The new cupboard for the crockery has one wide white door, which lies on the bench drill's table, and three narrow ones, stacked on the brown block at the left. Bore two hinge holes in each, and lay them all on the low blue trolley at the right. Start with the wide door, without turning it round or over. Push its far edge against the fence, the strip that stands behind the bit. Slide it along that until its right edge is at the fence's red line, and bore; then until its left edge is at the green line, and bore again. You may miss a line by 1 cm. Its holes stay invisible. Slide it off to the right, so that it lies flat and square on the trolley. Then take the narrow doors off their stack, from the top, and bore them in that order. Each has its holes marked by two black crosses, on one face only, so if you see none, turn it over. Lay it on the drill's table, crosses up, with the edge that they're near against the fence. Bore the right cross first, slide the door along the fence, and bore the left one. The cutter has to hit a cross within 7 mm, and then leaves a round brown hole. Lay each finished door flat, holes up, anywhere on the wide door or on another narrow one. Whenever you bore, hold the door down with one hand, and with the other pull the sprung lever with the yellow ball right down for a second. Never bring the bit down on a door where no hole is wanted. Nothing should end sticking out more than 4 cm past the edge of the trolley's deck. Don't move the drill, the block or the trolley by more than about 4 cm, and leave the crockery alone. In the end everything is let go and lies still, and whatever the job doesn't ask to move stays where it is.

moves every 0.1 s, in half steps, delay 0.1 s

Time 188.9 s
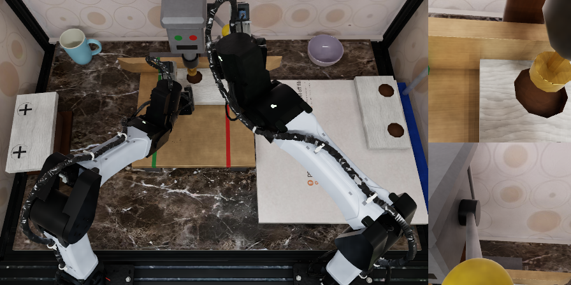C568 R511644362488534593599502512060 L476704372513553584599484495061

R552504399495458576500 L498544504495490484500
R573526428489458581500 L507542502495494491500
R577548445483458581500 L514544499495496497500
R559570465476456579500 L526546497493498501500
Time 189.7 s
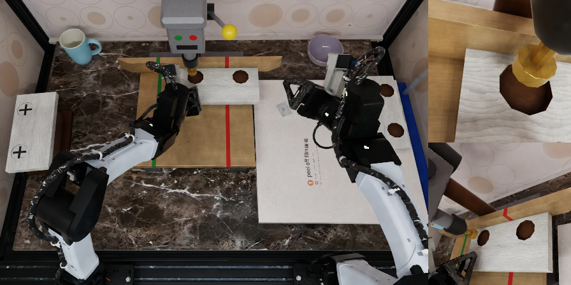C568 R546668352448535578571569516060 L482705372514552584597474500061

R479594560445454573500 L571528502494498502500
R485572571453460569500 L561530499493498503500
R492562579459464564500 L547532501493496503500
R490550567471470550500 L524536501491496505500
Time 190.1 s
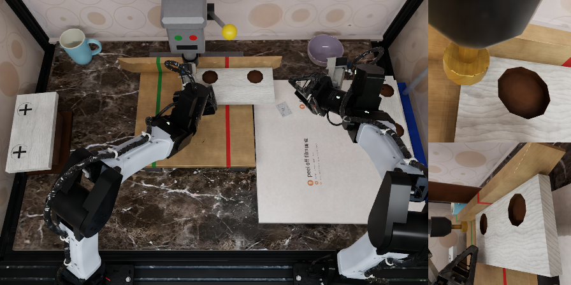C568 R552691367427536558540591495060 L493704372515551585596473499061

R486544553477476539500 L508540501491494508500
R472512520489480524500 L493528475489498512500
R462486500499482514500 L484518451488502517500
R460476489503486507500 L445498416486506524500
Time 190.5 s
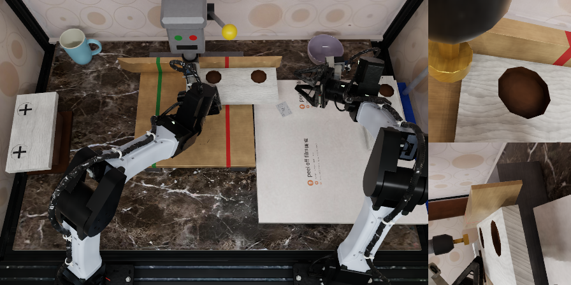C568 R557701377418529549523596483060 L494705371515552584596473500061

R460476489504488505500 L406476391486508530500
R463482489503490503500 L378442398495502525500
R464484491504490502500 L370426412501498517500
R471484493503492500500 L358448427506484501500
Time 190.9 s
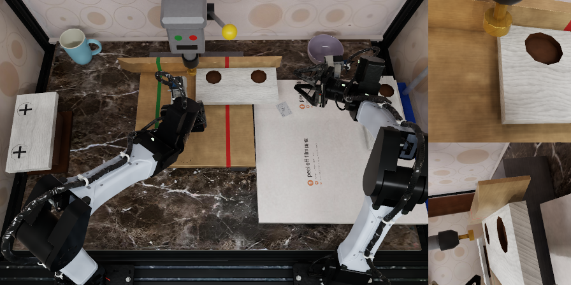C568 R556700377416527548521596484060 L482696355513554583598480497061

R474486493503494500500 L351478430506472488500
R479488494 L343516434504460473500
R489488496 L341528441508450460500
R499488498 L342528445512446449500
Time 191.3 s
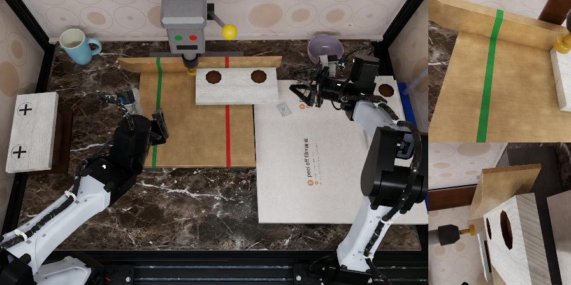C568 R552700376415526545521597485060 L457689343504548588595472511061

R502490499 L346520450516444443500
R502492499 L351512453519444438500
L354510456521444437500
L359514457521448434500
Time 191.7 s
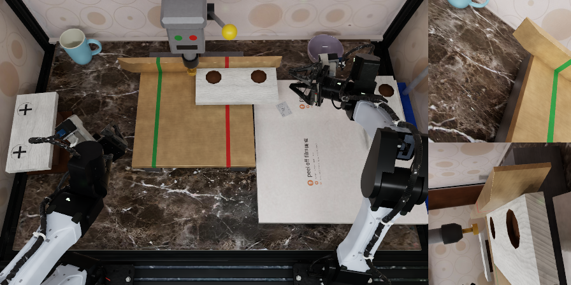C568 R552698376415525545521597486060 L429690333487540591577446535061

R503506500 L365516457520452432500
R502506499 L386516464522468426500
R502506499 L408514469525484420500
R502506499 L408536451526492417500
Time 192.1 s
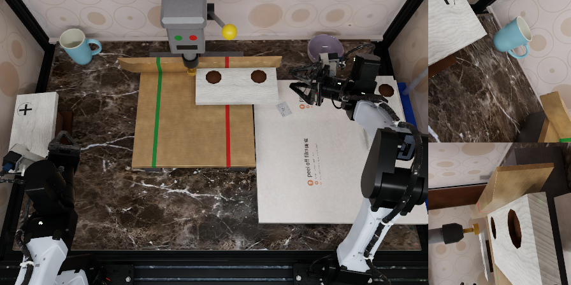C568 R552698376415525545521597487060 L403690325471533590542420543061

R502506499 L405554430524494416500
R502506499 L421568428518494426500
R502506499 L448568442514500437500
R502506499 L494546479509512457500
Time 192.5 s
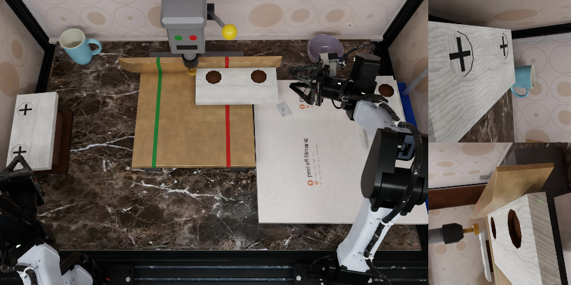C568 R552698376415525545521597487060 L381697311465533588502407536061

R502506499 L514526499507514474500
R502506499 L522508508506514488500
L516506507504510492500
L511512504499508493500
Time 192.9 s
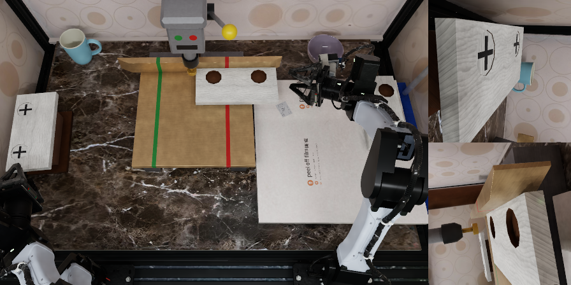C568 R552698376415525545521597486060 L380700309472534590491406533061

L510516502499506493500
L507514502498504494500
L504512502
L502508499
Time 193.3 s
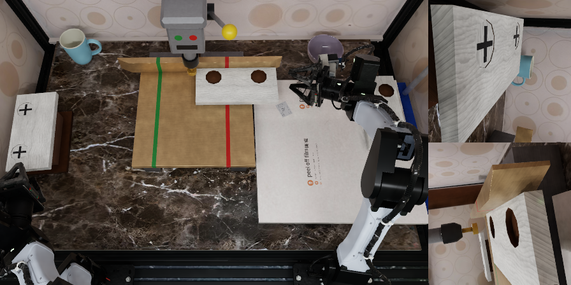C568 R552698376415525545521597486060 L381701310476534591490406533061

hold
hold
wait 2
R502500509513498503494 L489458509523502525500
R504500517523498507494 L480416516547504549500
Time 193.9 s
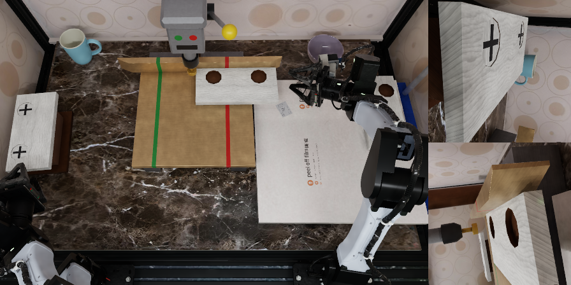C568 R552698376415525545521597486059 L382701310476534591490406533060

R505532516520498512500 L477474506541500538500
R504568512513498516500 L475538495528494519500
R497588503500496516500 L492576499512496498500
R489582493494496515500 L503566516507500492500
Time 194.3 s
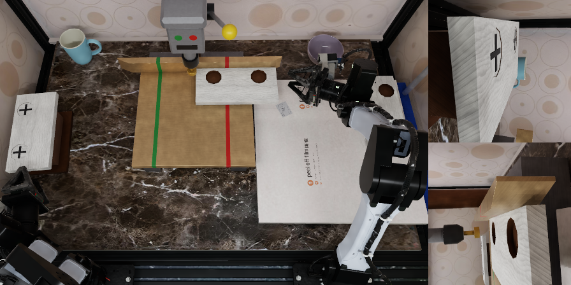C568 R552703377414518548518598495055 L381711309475526593493403525060

R478540495500496513500 L493496542514502511500
R468512498507494512500 L480460558519500520500
R457502501508496509500 L469448564518496522500
R442508498503494507500 L465462565513492516500
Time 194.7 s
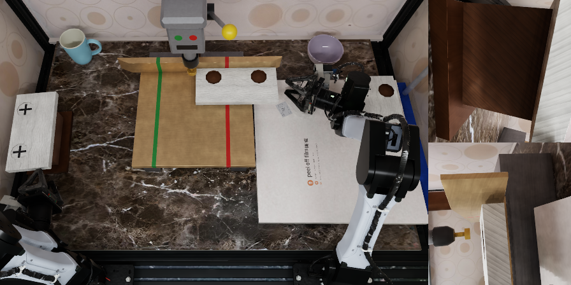C568 R551709377414513548512599494055 L383718314480527594489404525060

R436514498499496506500 L471478550506490508500
R439520501 L474492534503488503500
R454524504 L477498516501488502500
R467526504494502502500 L479502509500490500500
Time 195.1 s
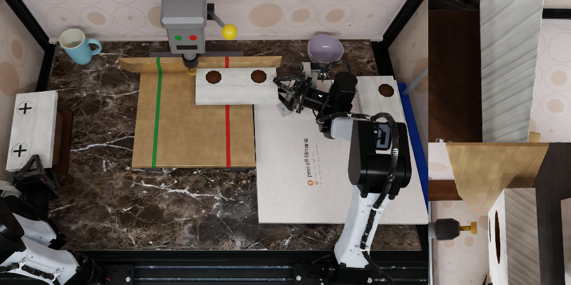C568 R541707376412510546510599498055 L382715321479522595494402521060

R482526507494504502500 L481500505500492500460
R491526505493502501500 L482494507501494502460
R495528504494502499500 L482494507503494503460
R494528502 L487506503497494500477
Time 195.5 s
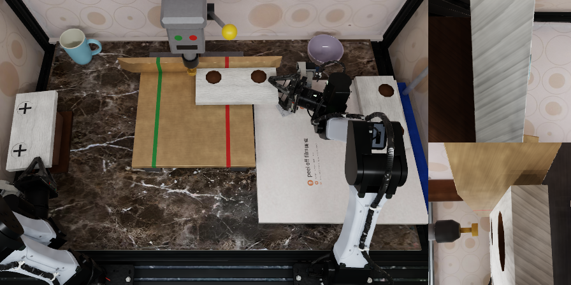C568 R539707376412509546509600498055 L381714322477520595494402520023

R494528502 L487508503496494498478
R493528501 L488512502495494497479
R494526499 L490514500495494497479
R496516501498500504460 L493514498495496497490
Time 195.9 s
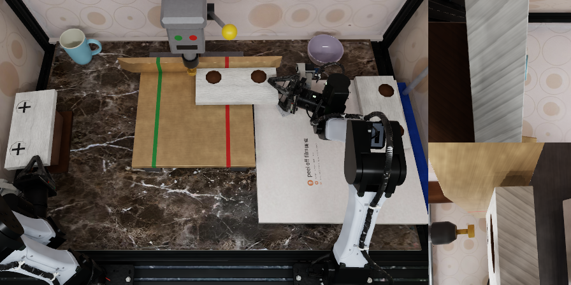C568 R538709377412510547510599496055 L380713323477519595496402519022

R498504501503500507460 L495514497495496497490
R500496500506500511464 L496520495494496492490
R499504498502500512481 L501526494491498489490
R499502496502498509482 L507518492493498485490
